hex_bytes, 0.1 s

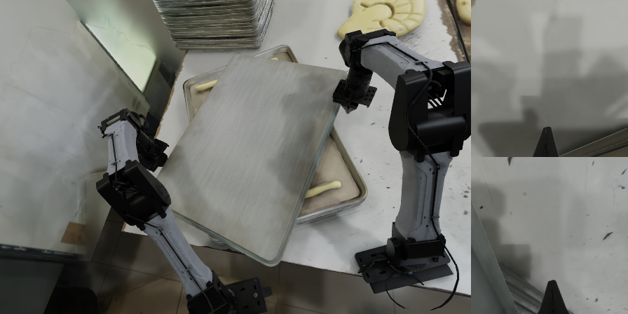R 210 662 485, -1 100 4, 85 3 -52, 0. L -419 676 368, 3 100 -5, 53 2 85, 0. Camera 732, -21 86 47, 97 24 0

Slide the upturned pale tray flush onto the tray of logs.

7CB7EC7FF8007FC7C3FFF7C07847EF80F7E97CBFFF
